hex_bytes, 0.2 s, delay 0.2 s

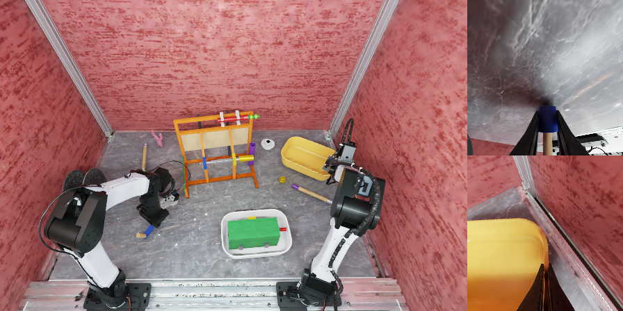R 447 816 610, 33 70 64, 86 6 -51, 6. L -297 858 367, -11 98 -15, 78 -1 -62, 24. Camera 883, 0 77 63, 100 0 0

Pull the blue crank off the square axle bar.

7D382B7E3800800800FFF800800801800800800E13
